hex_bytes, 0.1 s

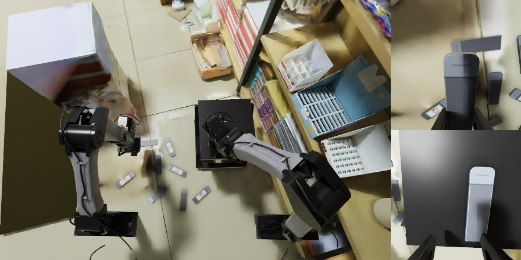R 103 819 215, 0 97 24, 99 -2 10, 56. L -300 1027 260, 0 100 6, 100 0 3, 31. Camera 1158, 0 94 33, 100 0 0

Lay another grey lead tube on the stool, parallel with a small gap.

7E27937FC8167FE7C45F783683178D7FE7FF812FFF
